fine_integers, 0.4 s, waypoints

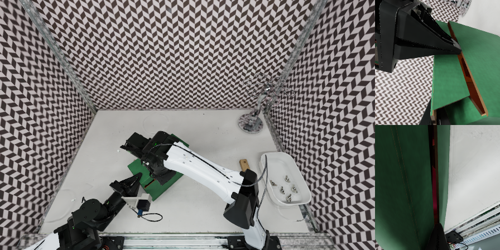R 215 52 191, 15 11 -98, -73 -66 -19, 0. L 202 131 202, 85 -52 -6, -19 -19 -96, 4. Camera -42 -53 797, 64 0 -77, 0 -100 -1
21487,5161,19096,-27231,12048,-1457,0,20200,13095,20191,-11859,15852,-17288,379

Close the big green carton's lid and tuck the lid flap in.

23046,6908,20841,-25899,11751,-1917,0,18738,11171,17530,-10056,17648,-16805,0
